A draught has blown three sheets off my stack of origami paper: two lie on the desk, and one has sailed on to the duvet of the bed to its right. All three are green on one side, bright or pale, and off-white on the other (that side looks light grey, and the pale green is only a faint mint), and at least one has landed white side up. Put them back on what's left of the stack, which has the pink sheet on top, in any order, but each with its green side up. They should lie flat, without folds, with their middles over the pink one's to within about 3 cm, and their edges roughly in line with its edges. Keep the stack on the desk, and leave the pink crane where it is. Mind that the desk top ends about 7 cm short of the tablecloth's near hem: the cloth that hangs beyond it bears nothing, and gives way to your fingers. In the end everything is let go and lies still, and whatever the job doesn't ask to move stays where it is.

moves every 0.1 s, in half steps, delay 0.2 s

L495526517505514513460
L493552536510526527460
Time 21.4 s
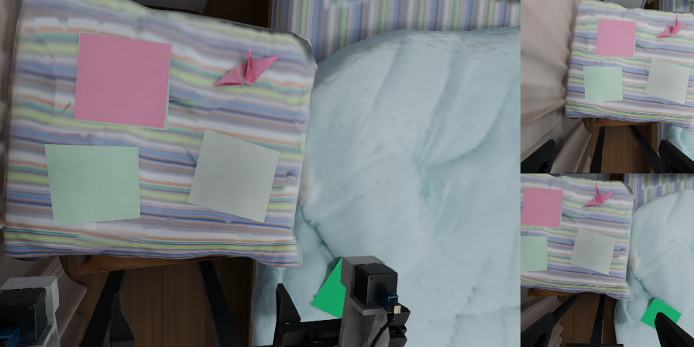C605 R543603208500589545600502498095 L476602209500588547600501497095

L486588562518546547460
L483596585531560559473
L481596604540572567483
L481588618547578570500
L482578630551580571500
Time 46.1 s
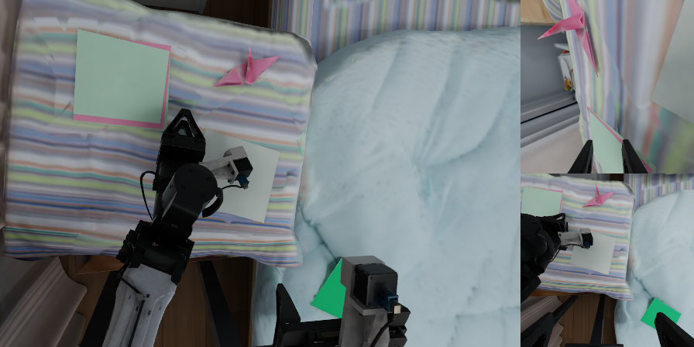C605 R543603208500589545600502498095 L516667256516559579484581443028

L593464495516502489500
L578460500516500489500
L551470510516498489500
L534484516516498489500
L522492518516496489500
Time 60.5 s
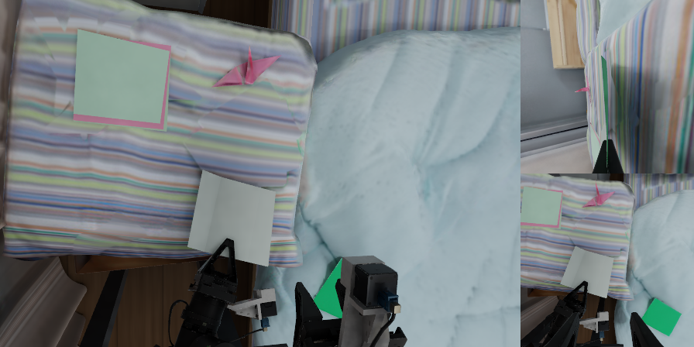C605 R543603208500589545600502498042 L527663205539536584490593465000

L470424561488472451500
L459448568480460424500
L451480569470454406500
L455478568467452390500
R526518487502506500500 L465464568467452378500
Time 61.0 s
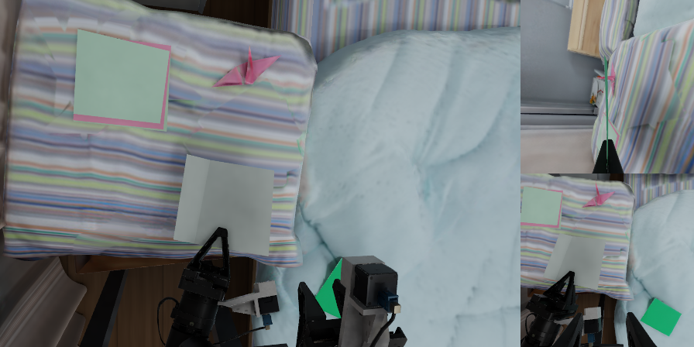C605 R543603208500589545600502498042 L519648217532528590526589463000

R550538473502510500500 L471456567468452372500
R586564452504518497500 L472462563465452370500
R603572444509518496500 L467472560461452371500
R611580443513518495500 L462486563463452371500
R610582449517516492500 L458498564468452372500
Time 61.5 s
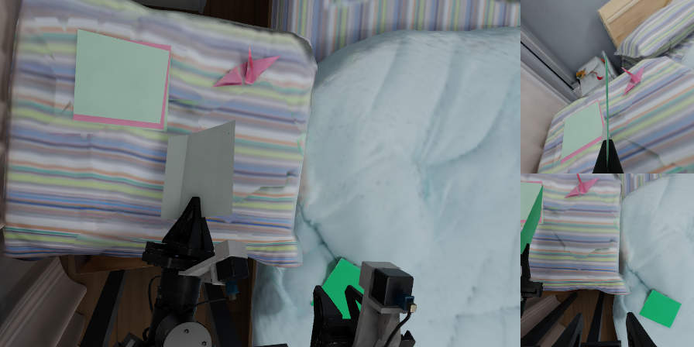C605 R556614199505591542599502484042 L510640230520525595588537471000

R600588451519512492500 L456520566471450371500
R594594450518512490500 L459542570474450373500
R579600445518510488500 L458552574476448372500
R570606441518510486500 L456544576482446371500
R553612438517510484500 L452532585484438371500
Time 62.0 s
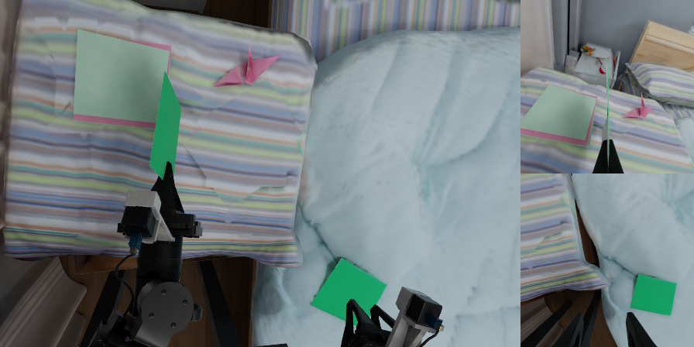C605 R575634184513589543594503465042 L500641242509528596595468501000

R542614436517510484500 L447530590484434375500
R530616437517508482500 L448534586479436388500
R525614434516508480500 L448546574474442401500
R523600444514506481500 L456556554472452422500
R523588452512502481500 L463560538471460437500
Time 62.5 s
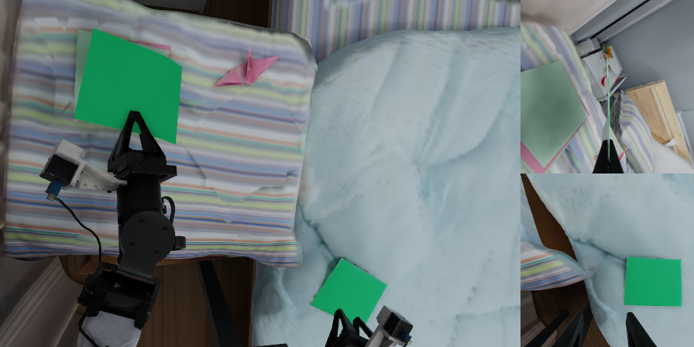C605 R581665164522587544586504449042 L488643262493534594534412534000

R523560471510498482500 L481576516475474460500
R522542479509496482500 L493588504479486478500
R518516496509494484500 L499592496484494491500
R513504503508494488500 L499584496487496497500
R504498509507494493500 L499568496492498500500
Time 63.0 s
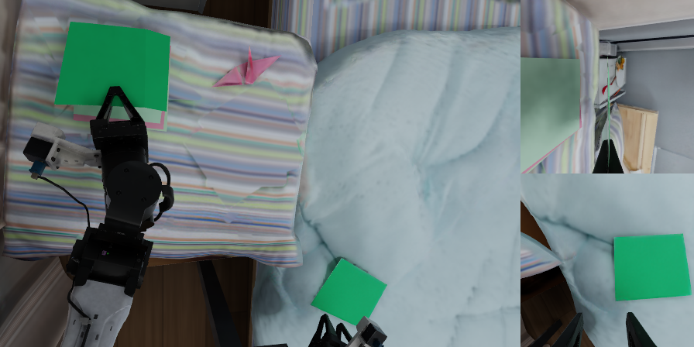C605 R584680155528585545583502444042 L484651267489545589504411545000

R496500509505496497500 L497556496
R491502508506496501500 L497544496
R489502508507496503500 L497536496
R491502506505498503500 L497534496494498501500
R491502506 L497534495494498501500
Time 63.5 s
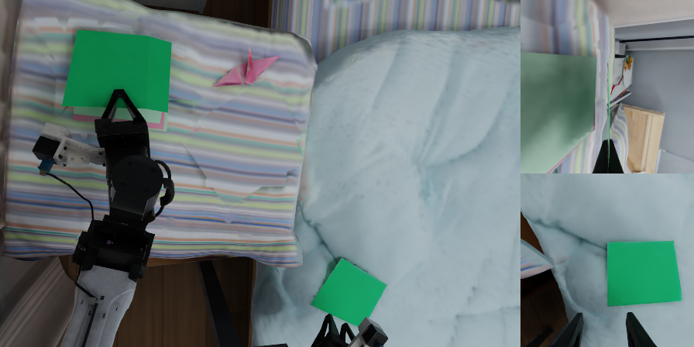C605 R585679155531583547584499446042 L484656267490545588503411546000

R493502504 L497536495493498504500
R494502501 L496538493493498504500
R496502501 L496534493493498504500
L497520495
L498504498
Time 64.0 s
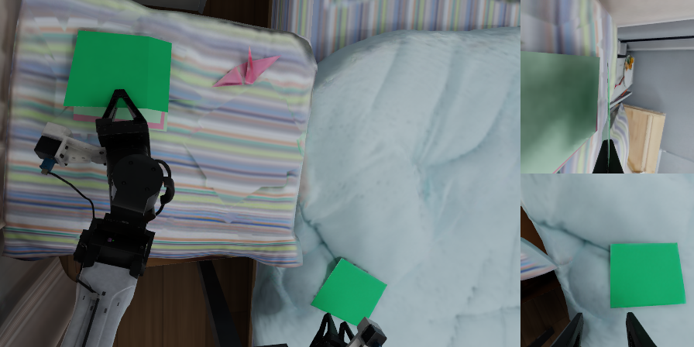C605 R585679156531582548584500446042 L484659267489546588503412547000

hold
hold
hold
hold
hold
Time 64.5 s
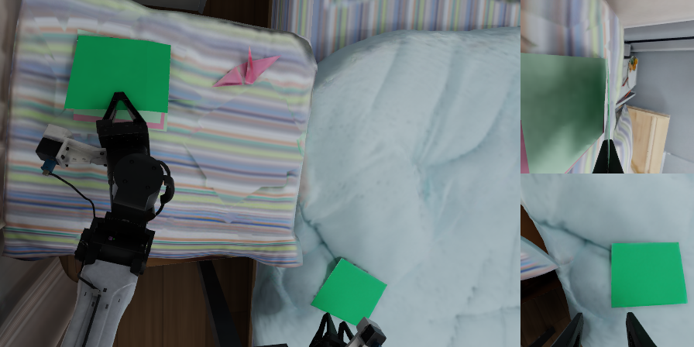C605 R584679156530582548584501446042 L484660267489548587503412548000

hold
hold
hold
L500500500500500500528
L500500500500500500528
L500500500500500500519
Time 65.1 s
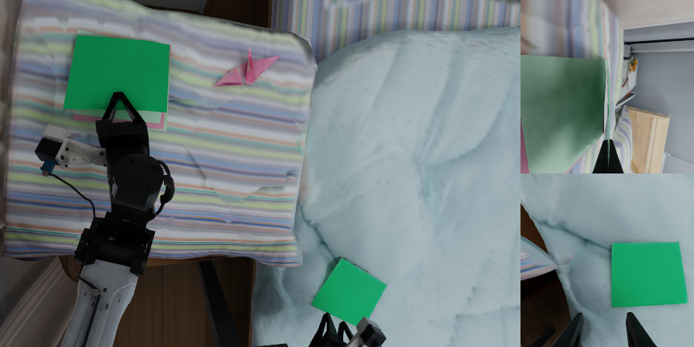C605 R584679156530582548584501446042 L483660267488547587503412548005

hold
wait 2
L501498496
L500498492
R507520507500500498500 L501494484
R515540513 L499488476
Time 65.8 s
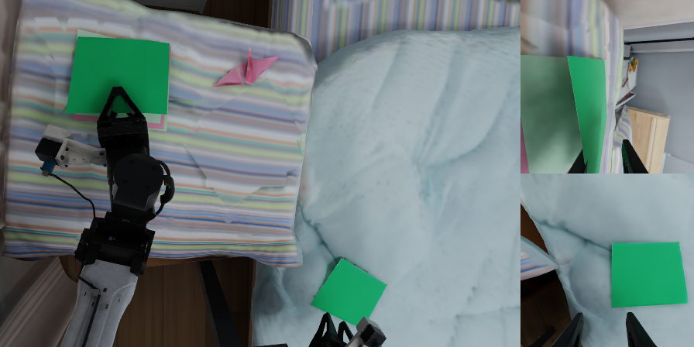C605 R584679156530582548584501446042 L483660267488548587503412548028

R529570521497500495500 L502472459
R548582525495502487500 L503454446
R564576522494504479500 L504442440505500497500
R577560519494504473500 L502442440505500497500
R585540517495506466500 L502450440
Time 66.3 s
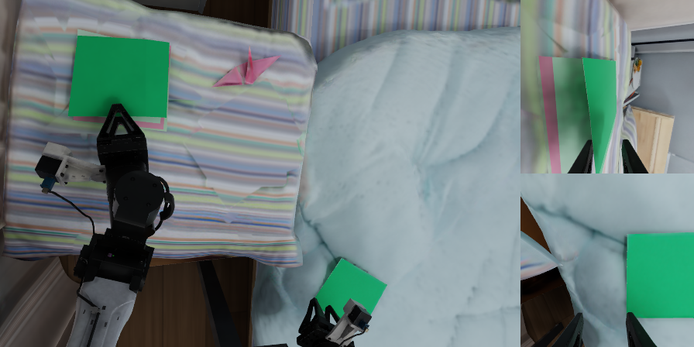C605 R581694160521585549585509448042 L483660259488549586503413550028

R583532516497504468500 L499458437
R574528511498504472500 L500460433
R562526506499504476500 L498460431
R547524503498504480500 L473464408500492498500
R537522503499502484500 L448472384499484494500
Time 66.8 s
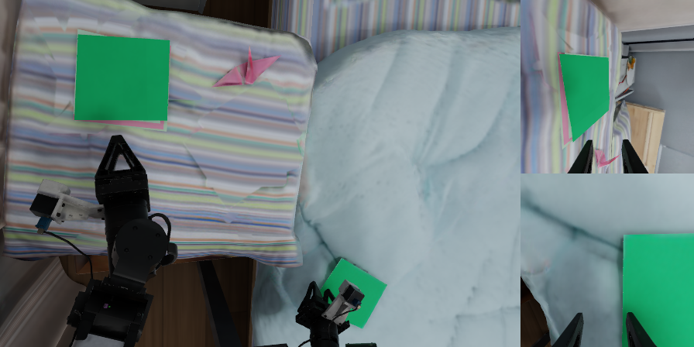C605 R588707163527584547585502447042 L484650246489547588503412548028

R535518501499500484500 L434480379498480492500
R533514501499500486500 L438482388498478492500
R533506501499500486500 L451492412496482493500
R531498502500500488500 L458502425495486495500
R533496501500500488500 L468510445493490497500
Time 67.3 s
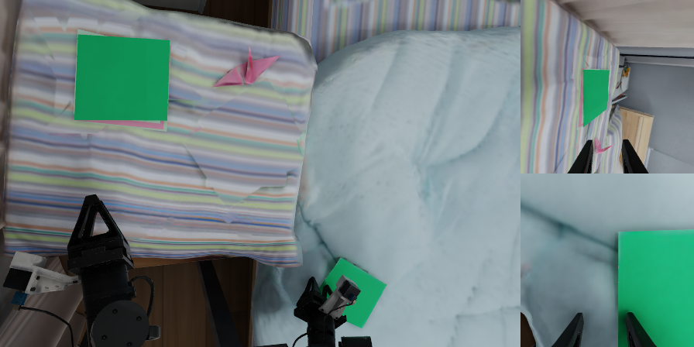C605 R588712163529584546584500446041 L475643227483545588494411545028

R531496500498500488500 L477512458492492500500
R531496502498500488500 L487510474492496502500
R529496500498500488500 L492510483494498501500
R524498499498500490500 L496508489
R516500499499502494500 L496506493
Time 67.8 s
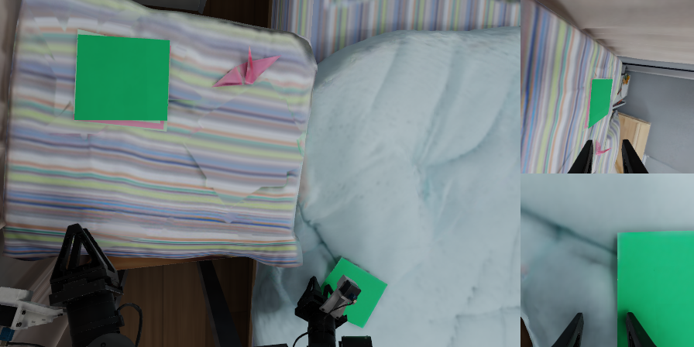C605 R590711163532583547584498446041 L470643218479547586489412546028

R505500497 L498504492
L499502494
R495502497 L499502494
R493502497
R493502497
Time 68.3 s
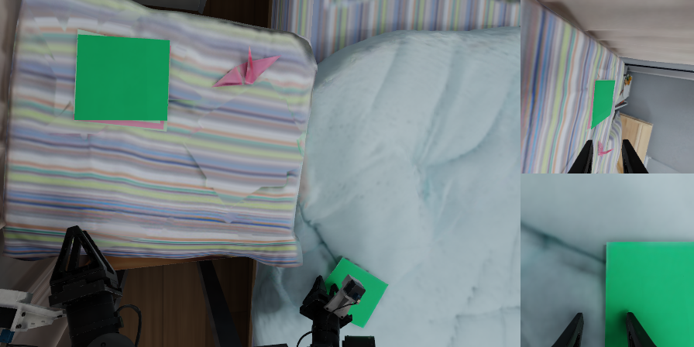C605 R593711163535581547584495446041 L470644218479548585489412546028

R493502497
R494502499
R494502499
R494502499
R494502499
R496502499
R496502499
R496502499
R496502499
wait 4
R498506498
R498510498
R496510499
R494508499
R494506499
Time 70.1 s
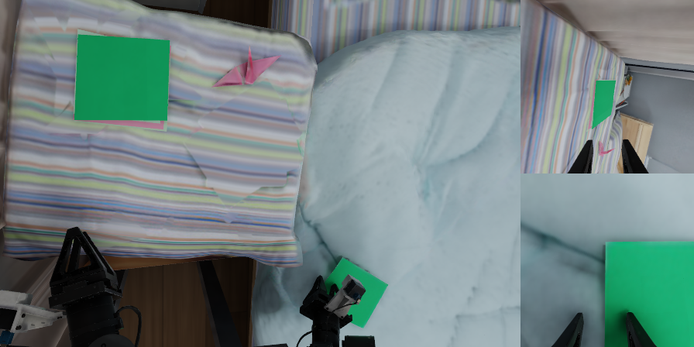C605 R593711163535581546584495446041 L470644217479548585489412547028

R494506499
R494506499
R494506499
R494506499
R496504501
hold
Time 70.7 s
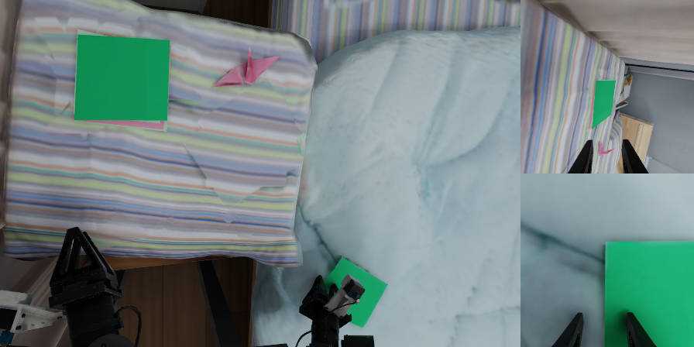C605 R593712163535581546584495446041 L470644217479548585489412547028

hold
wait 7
R498502498498500500460
R498502498498500500460
R498500500500500500482
R498500500500498500493
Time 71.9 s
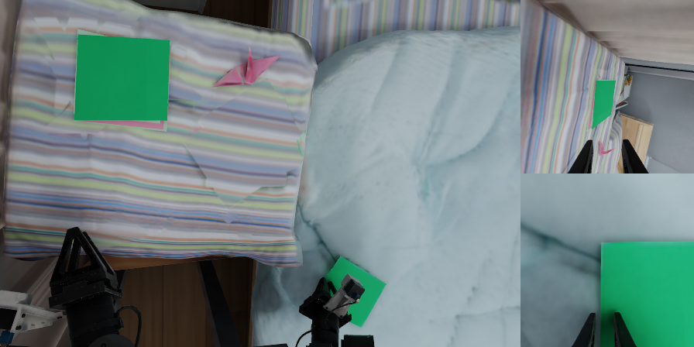C605 R593712163535582546584495446009 L470644217479548585489412547028

R502498502500498500493
R502498502500498500493
hold
hold
hold
hold
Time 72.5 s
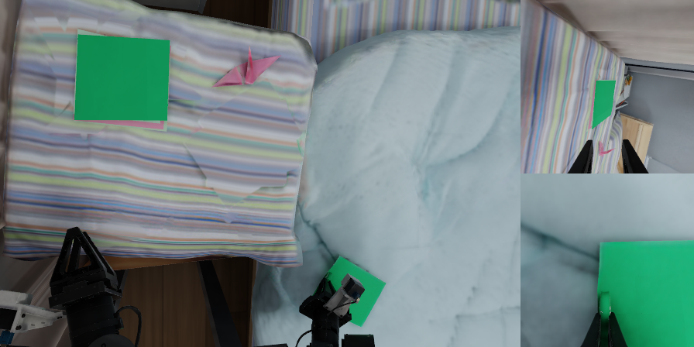C605 R593712163534582546584495446009 L470644217479548585489412547028

R502496500
hold
R504496499
hold
hold
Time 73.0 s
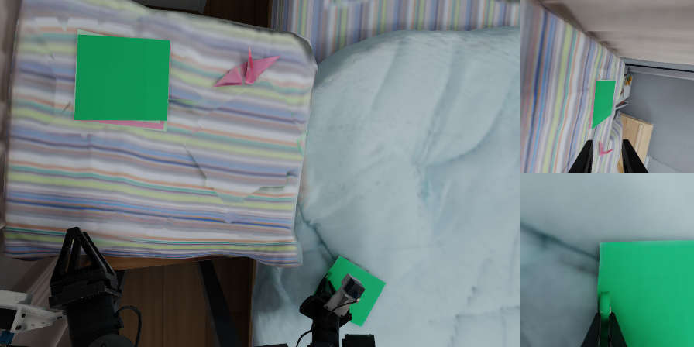C605 R593712163534582546584496446009 L470644217479548585489412547028

hold
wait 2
R502486502 L501500496500506500500
R502472502 L502502491498512500500
R502446502 L505504487498522500500
R502426502 L509508484496530501500
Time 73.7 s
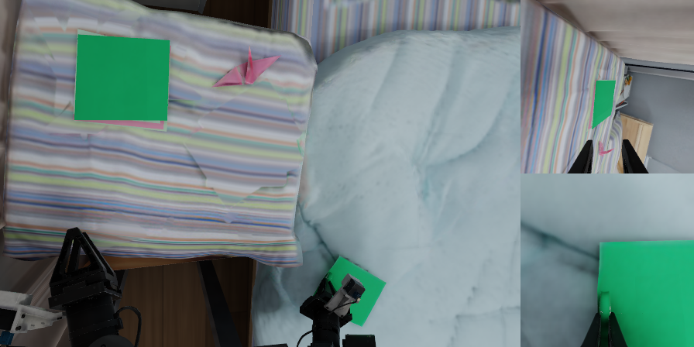C605 R593711163533583545584496446009 L470644217480547586490412546028

R509394504503500495493 L508514480492536502500
R511376506505500497493 L514514481492540502500
R504356507 L519516482490540502500
R491350508504498507493 L523520481489538504500
R480346514504498511493 L521518483489532504500
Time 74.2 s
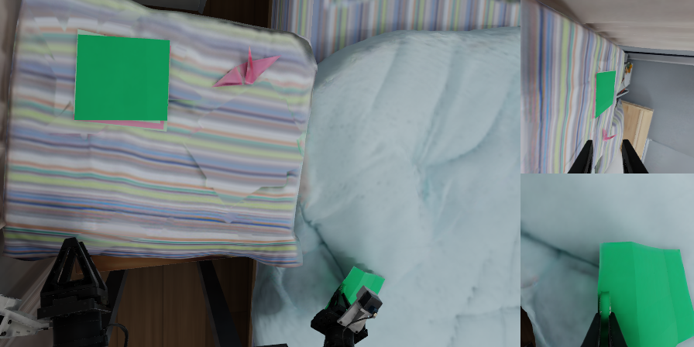C605 R595692162537582544584491446009 L469643214492547588495412546028

R469346519503498516493 L518516486490526502500
R450354533503492526493 L514514489492520502500
R441354543504490530493 L511514492494514501500
R434356554506488531493 L509512494494510501500
R427358562506488529493 L505510495496508501500
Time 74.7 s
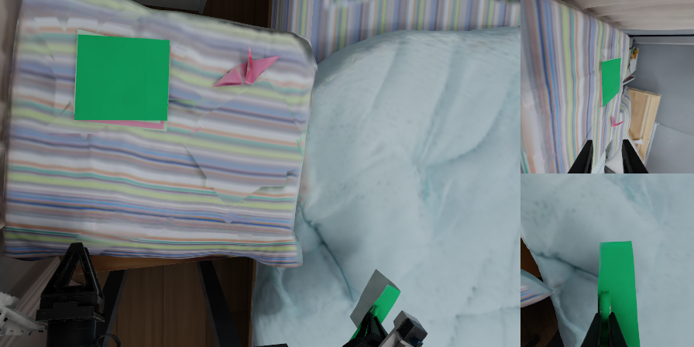C605 R594656166535582546586492450009 L471645212504549587502413549028

R414370577508488529493 L504506497496506501500
R406380587508490527493 L504506497
R396404601507492525493 L504504499
R395422607507494523493
R397444615508498521493
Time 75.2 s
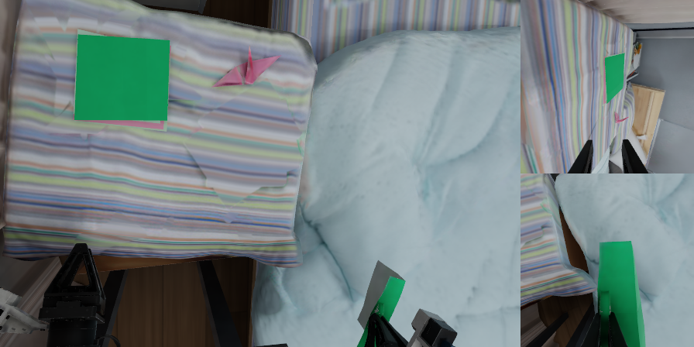C605 R577631183514586550593506464009 L471646211506551586504414551028

R403458622510504518493
R408466631512506518493
R412466640514508518493
R417460652519508514493
R415458660523506514493
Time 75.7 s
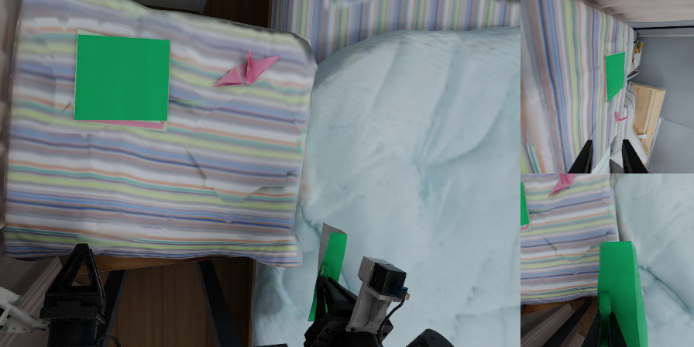C605 R551628203495589545595517475009 L471646211507551586504414551028

R411460665524504516493
R408464668526504517493
R404470671526502517493
R400474670526500519493
R399478674526498519493
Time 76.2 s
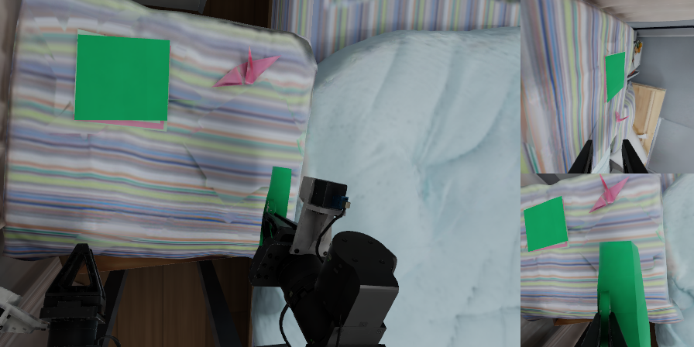C605 R531629228486589544595525480009 L471646211507551586504414551028

R397480674525498521493
R403486663524498519493
R410490649524498518493
R426492626522500516493
R439490611521502512493
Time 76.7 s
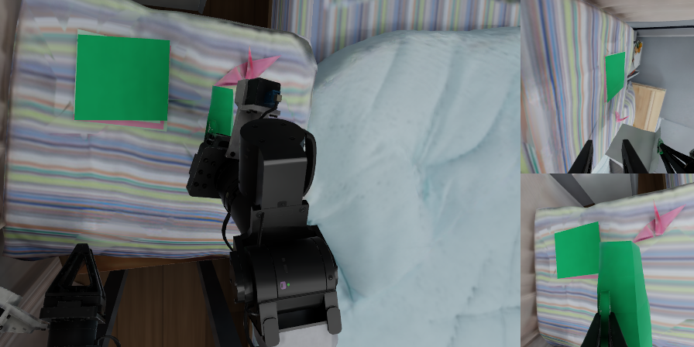C605 R514633253479587545594531484009 L471646211507551586504414551028

R453486589521502512493
R462482575520502510493
R475482558518502509493
R480484551518502509493
R484482542518502509493
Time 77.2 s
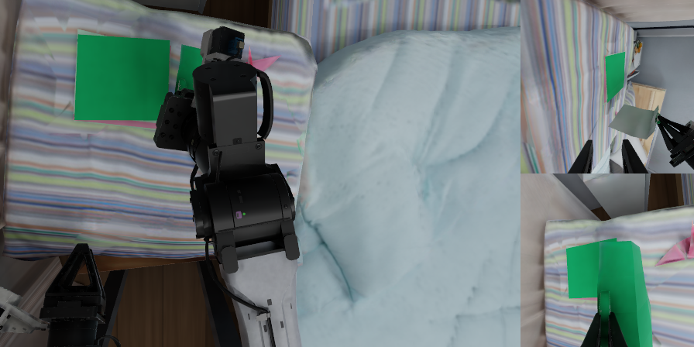C605 R505637266476586546593534485009 L471646211507551586504414551028

R484480540518502509493
R483480538518502507493
R485482536516500507493
R485482536516500507493
R485482536516500507493
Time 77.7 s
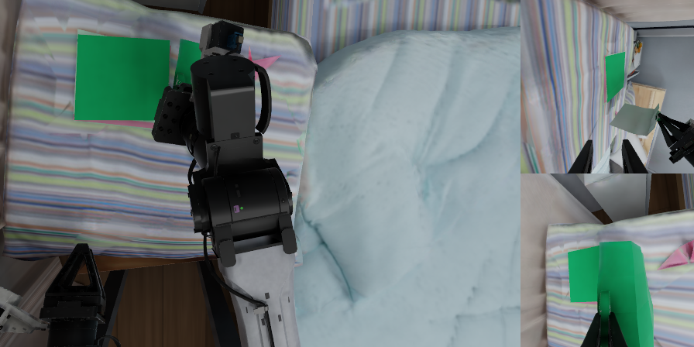C605 R505637267476585547593534485009 L471646211507551586504414551028

R486484533515500505493
R487484527513500505493
R490486520511500504493
R495488513507500503493
R497492507
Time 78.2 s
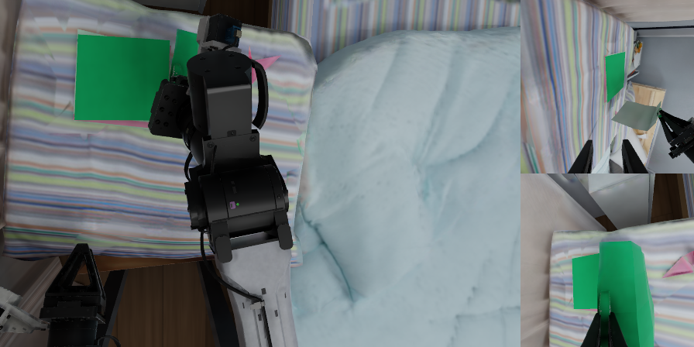C605 R504636270475582551592536486009 L471646211507551586504414551028

R498496500
hold
hold
hold
hold
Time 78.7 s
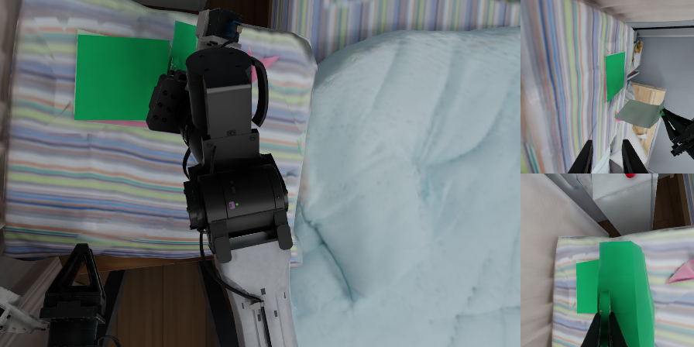C605 R503635271474581553592538487009 L472646211507551586504414550028

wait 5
R482522493
R463542491
R442556496
R430552506
R425542522506504499493
R426548525506506499493
R426560525503508495493
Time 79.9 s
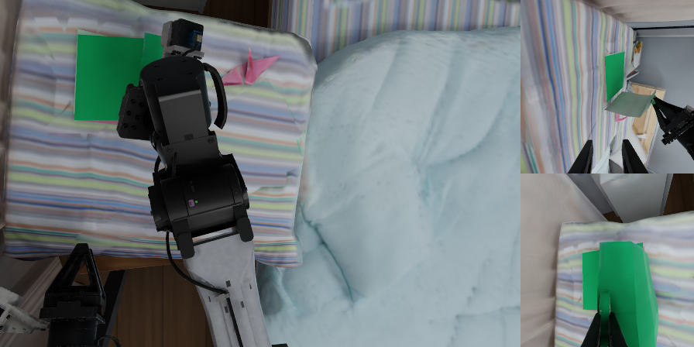C605 R490643269471581551592539490009 L472646211507551586504414550028

R426562529503508493493
R429564533506508489493
R433564534507508484493
R447562529505510476493
R459562527504510471493
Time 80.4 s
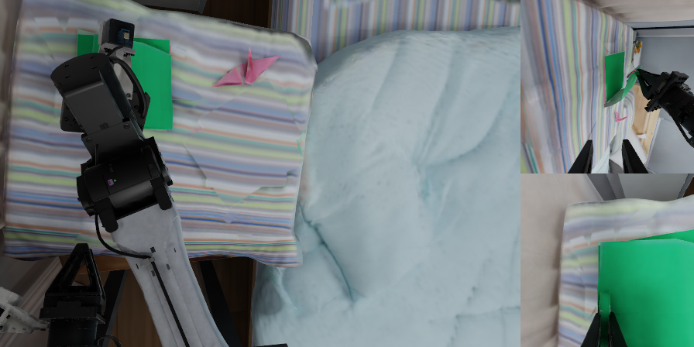C605 R472658271474584548593535490009 L472646211507550586504414550028

R478556521503510465493
R497554513500508459493
R514538507497508468493
R525522503497508476493
R531510500499508484493
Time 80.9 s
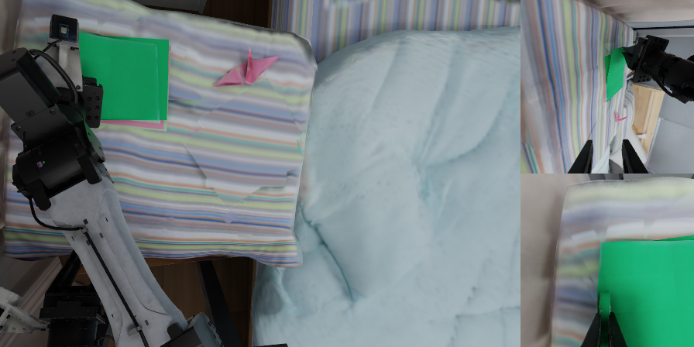C605 R461670275488586550598520490009 L472646211507550586504414550028

R525502503502506487493
R522500506502506489493
R520502506500504492493
R515502505501504494493
R509504502
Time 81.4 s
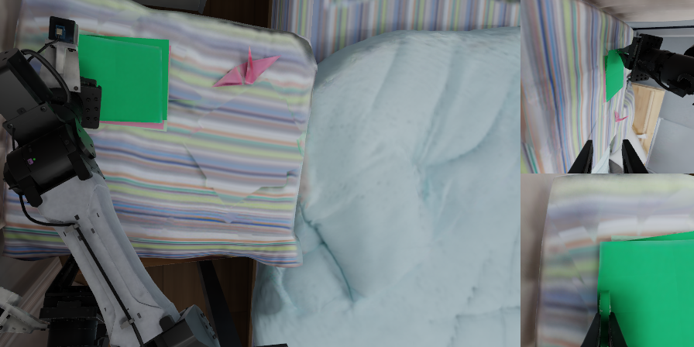C605 R464670274493587549598515488009 L472646211507550586504414550028

R506508499
R504506499
R502506500
R500506498
hold
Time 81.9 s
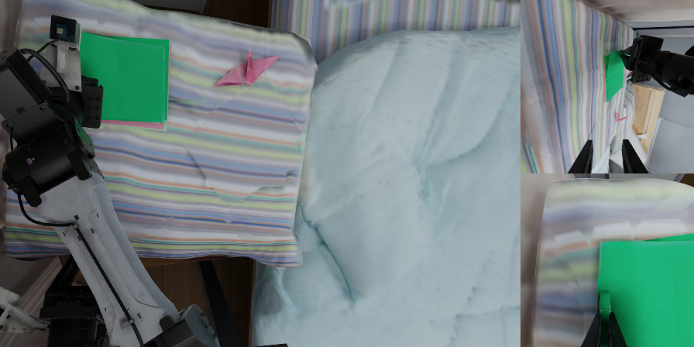C605 R465670274496587550598513487009 L472646211507550586504414550028

hold
hold
hold
R500500500500500500520
R500500500500500500520
R500500500500500500516
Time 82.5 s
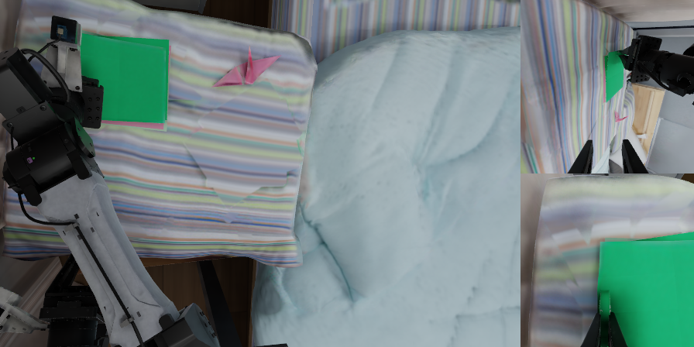C605 R465671274496587549598512487010 L472646211507550586504414550028

hold
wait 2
R498494500
R500488500
R500462498
R498434498
